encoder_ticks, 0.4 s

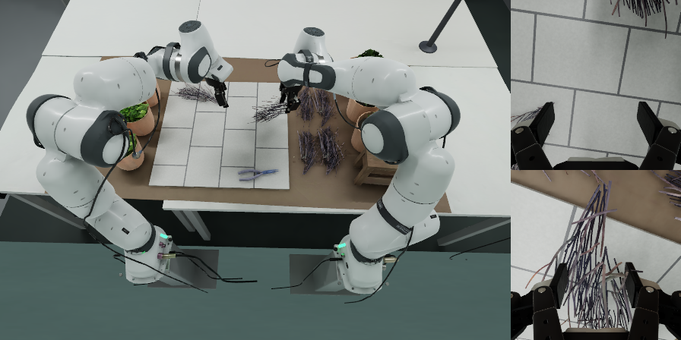R joints 15 15 9 -109 11 124 87, 540 -113 102, -7 18 -98, -93 -37 0, 58. L joints -38 3 7 -117 -13 129 63, 528 131 152, 5 -21 -98, -99 -16 -2, 87. Camera -239 -29 1036, 45 2 -89, 5 -100 0
2219,2216,2156,810,2176,3456,3044,58,1612,2084,2133,715,1902,3510,2764,87

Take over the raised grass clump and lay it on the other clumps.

2191,2168,2160,746,2189,3439,2872,17,1661,2145,2158,793,1876,3449,2932,88
